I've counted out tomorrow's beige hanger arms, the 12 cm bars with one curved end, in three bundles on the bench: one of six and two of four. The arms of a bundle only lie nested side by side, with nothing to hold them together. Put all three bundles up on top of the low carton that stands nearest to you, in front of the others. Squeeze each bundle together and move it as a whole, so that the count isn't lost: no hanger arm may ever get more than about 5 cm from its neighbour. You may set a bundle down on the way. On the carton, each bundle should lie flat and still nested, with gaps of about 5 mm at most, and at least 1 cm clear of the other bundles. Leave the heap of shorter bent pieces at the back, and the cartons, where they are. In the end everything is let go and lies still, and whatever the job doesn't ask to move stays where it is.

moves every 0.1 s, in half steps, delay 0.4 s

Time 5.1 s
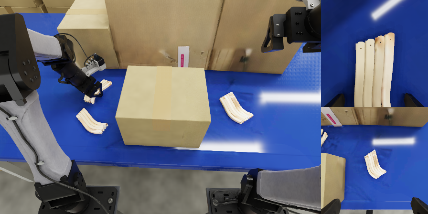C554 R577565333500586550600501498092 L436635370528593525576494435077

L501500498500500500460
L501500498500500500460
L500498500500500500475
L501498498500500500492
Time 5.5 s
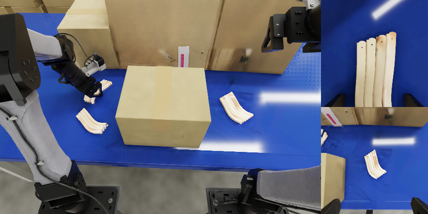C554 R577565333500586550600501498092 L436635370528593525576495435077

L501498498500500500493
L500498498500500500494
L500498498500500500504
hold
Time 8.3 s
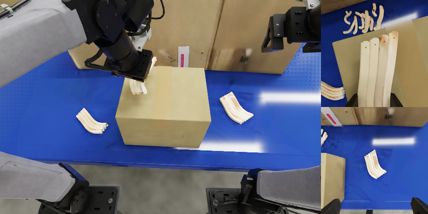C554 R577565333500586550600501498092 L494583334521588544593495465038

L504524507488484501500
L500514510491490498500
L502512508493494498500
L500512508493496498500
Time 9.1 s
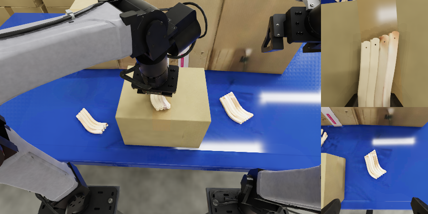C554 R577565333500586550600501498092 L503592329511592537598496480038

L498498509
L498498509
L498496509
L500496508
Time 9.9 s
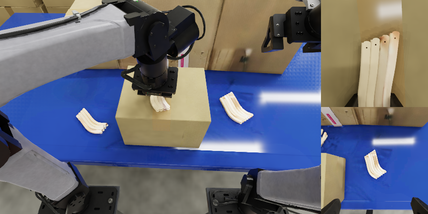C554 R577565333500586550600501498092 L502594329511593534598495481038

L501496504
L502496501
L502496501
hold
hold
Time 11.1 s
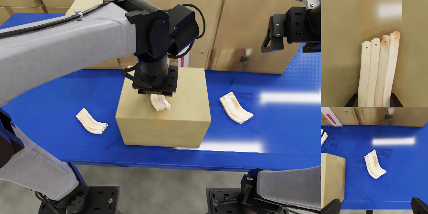C554 R577565333500586550600501498092 L503593330511593534598495482038

hold
hold
hold
hold
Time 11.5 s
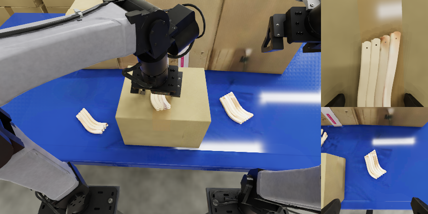C554 R577565333500586550600501498092 L503593330511593534598495482076

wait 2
L498482500
L498464500
L494438499
L489420498500498500500
L455434492497492503500
L421456486494484508500
L372482482490472511500
L348486477493466506500
L333496472493458506500
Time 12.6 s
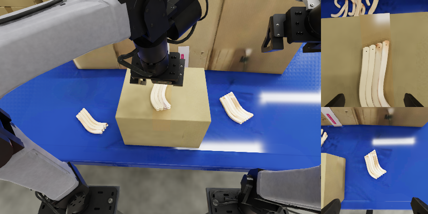C554 R577565333500586550600501498092 L503581331515591539598491482076

L333506472491456506500
L342522474489454507500
L348536477489456507500
L371566476489460505500
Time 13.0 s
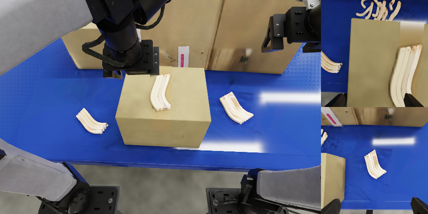C554 R577565333500586550600501498092 L477576330505591541599491507076

L391586481490462502500
L429614495496464499500
L455630509501464498500
L484632518506466499500
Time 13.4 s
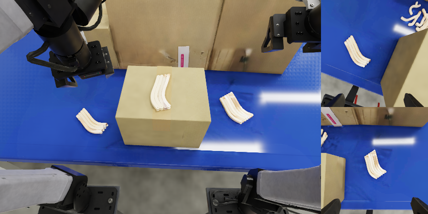C554 R577565333500586550600501498092 L454581327492592538594494535076

L494624526512464499500
L503602530514468499500
L508590531514472499500
L509568529510480500500
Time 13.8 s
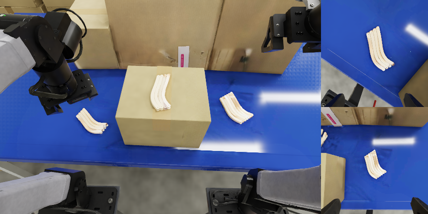C554 R577565333500586550600501498092 L443602323484595528585499552076

L508554523508484500500
L504532517506490501500
L503520512504494499500
L499512506
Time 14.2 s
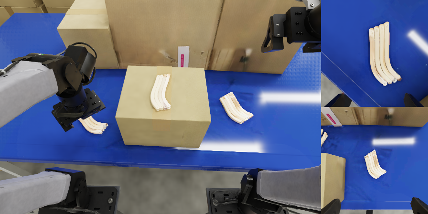C554 R577565333500586550600501498092 L443617324480594529577497564076

L500512500
L499514496
L499514496
L499512496
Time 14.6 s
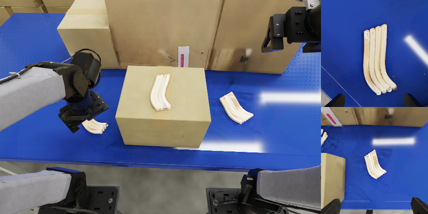C554 R577565333500586550600501498092 L444620327479592532574493567076

L499508496
L500504498
hold
hold
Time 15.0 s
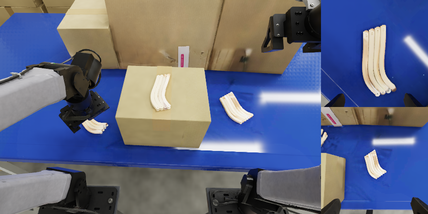C554 R577565333500586550600501498092 L444621326479593531574494567076

hold
L490506511
L480512519
L474530529
L472544536500502500500
L484552528
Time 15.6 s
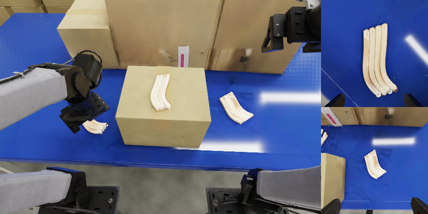C554 R577565333500586550600501498092 L444621326479593531574495567076

L495552522503506497500
L504536517505506497500
L504524517507504496500
L504516517507504496500
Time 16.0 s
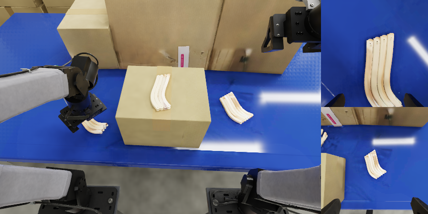C554 R577565333500586550600501498092 L439629329476593527572498570076

L503516512505504497500
L504510507
L503506505
L503502505
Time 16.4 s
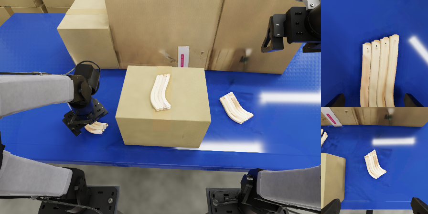C554 R577565333500586550600501498092 L439634331477593529572497569076

L503502503
L502502501
hold
hold
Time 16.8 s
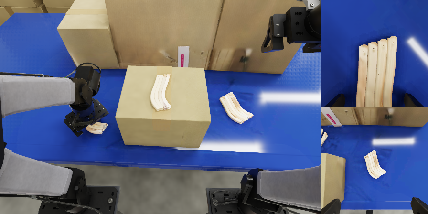C554 R577565333500586550600501498092 L439635331477592530572496569076

L504502501
L504502501
hold
hold
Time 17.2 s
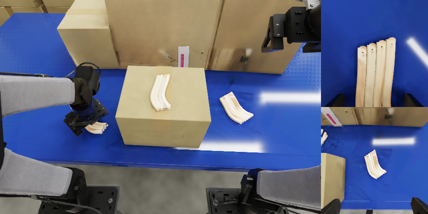C554 R577565333500586550600501498092 L439635331477592531573495568076

hold
hold
hold
L500498500500500500460
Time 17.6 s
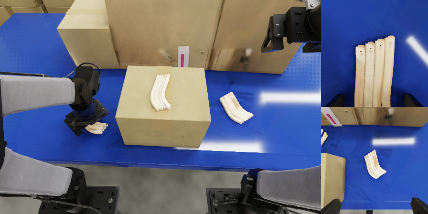C554 R577565333500586550600501498092 L439635331478593530573495568076

L500498500500500500460
L500498500500500500475
L500498500500500500493
L500498500500500500494
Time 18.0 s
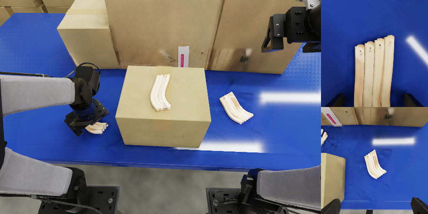C554 R577565333500586550600501498092 L439635331479593530573495568048

L500498500500500500494
L500498500500500500504
hold
hold
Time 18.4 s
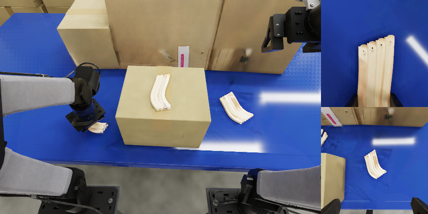C554 R577565333500586550600501498092 L439635331479593530573495568038

hold
L500480500
L500462500
L503426503502508501500
L505394505505514503500
L513362501508530506500
L519348491509544510500
L524342482510558514500
L530342478511568518500
L550354478508574515500
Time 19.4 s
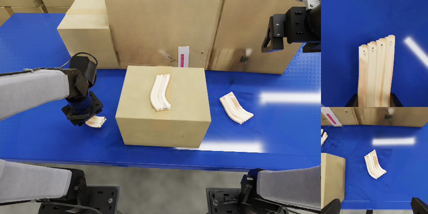C554 R577565333500586550600501498092 L440618334480590538578492562038

L567364480505576513500
L600394478500576508500
L620420475498572507500
L634458474495564503500
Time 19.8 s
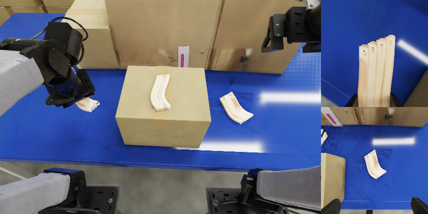C554 R577565333500586550600501498092 L444595333486585551592492538038

L635484478493554504500
L622506485495540503500
L611508492498528500500
L578520498494510499500
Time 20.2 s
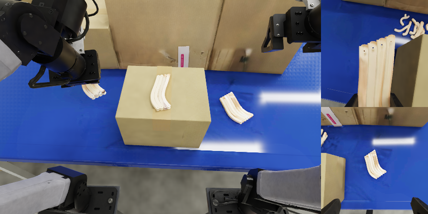C554 R577565333500586550600501498092 L463579331505583555600495499038

L557526507489500498500
L532530513487494499500
L521530511489492497500
L516520506492494494500
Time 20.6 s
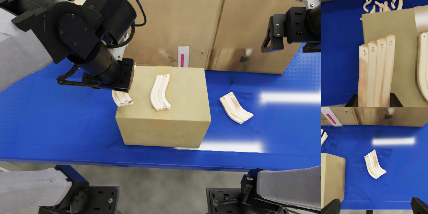C554 R577565333500586550600501498092 L482584327514588545597497475038

L514516505494496493500
L510518506495496495500
L510522506495496495500
L510518506497496497500
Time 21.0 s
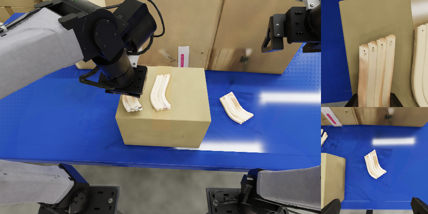C554 R577565333500586550600501498092 L485590328511592538597498476038

L507514504
L508508506
L508508506
L507508504
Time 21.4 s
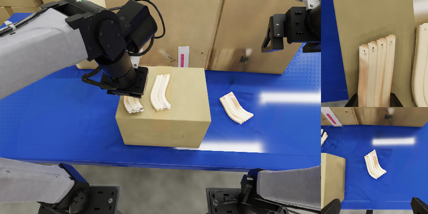C554 R577565333500586550600501498092 L485592328511593535597497477038

L507508504
L507506504
L505504503
L502500501
L502500500
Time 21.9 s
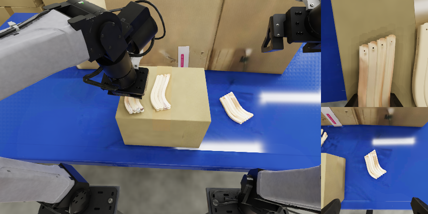C554 R577565333500586550600501498092 L485593328512593535597496478038

hold
hold
L500500500500502500515
L500500500498502500515
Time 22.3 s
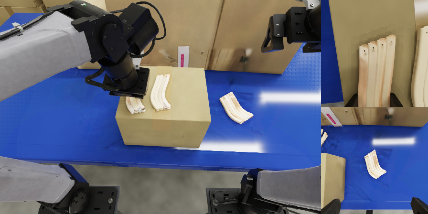C554 R577565333500586550600501498092 L486593329512593535598495479038

L500500498498502500509
hold
hold
hold
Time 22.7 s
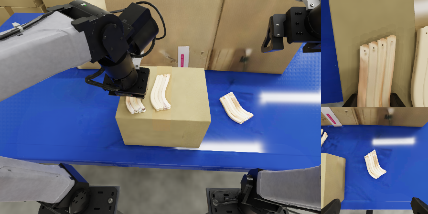C554 R577565333500586550600501498092 L486593329513593535598495479052

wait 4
R499516504 L498480500
R498534509498496500500 L498464499
R498568517496492499500 L498428499502500500500
R497584523500488498500 L493402498504502499500
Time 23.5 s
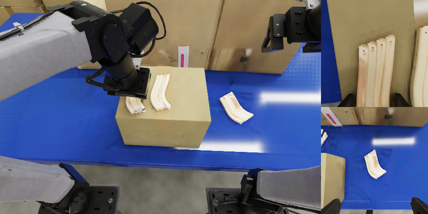C554 R577565333500587550600501498092 L486593329513593535597495478052

R494606528500480498500 L463398490506506499500
R493616532503474495500 L429408480504510501500
R494624534503468495500 L396436470505514503500
R496628536505466495500 L381442461509520502500
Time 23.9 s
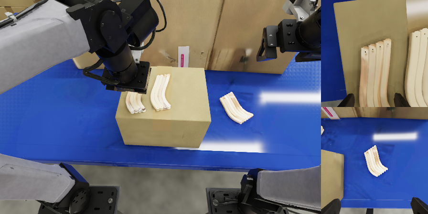C554 R577577333498590543600502499092 L487584330514592537597494478052

R498620535505466497500 L394454462510522500500
R498620535505468497500 L413470463508524500500
R499604531505472497500 L446486472504524501500
R500588527507478496500 L468494477502522500500
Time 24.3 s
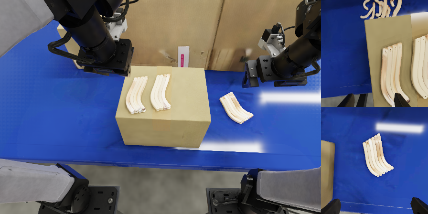C554 R576603334493594534599502513092 L469571329514590541597495478052

R500560527510484498500 L489500482500520498500
R502544524508488500500 L501500485500514498500
R501524520508490500500 L509500486500512498500
R499514515506494501500 L507500488501508498500
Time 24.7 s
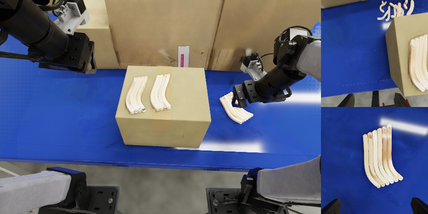C554 R576621335491595530597502524092 L458568327516589543596496472052

R498508507505496503500 L507500488
R497506503 L505500488
R496508501 L504498491
R496508499 L503498495
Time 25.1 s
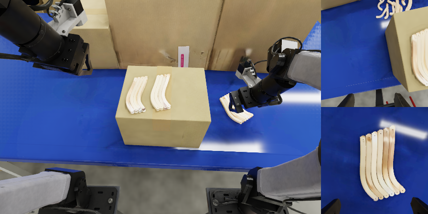C554 R576625338491594532596500527092 L457568326518589542595496468052

R498506499
R498504499
hold
hold
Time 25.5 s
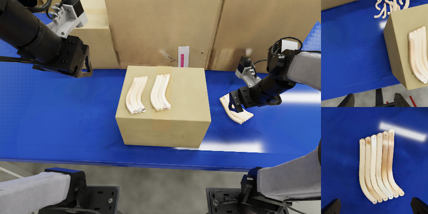C554 R576625338490594533596500528092 L458568325519588543594496467052

hold
hold
R499508513
R496516526
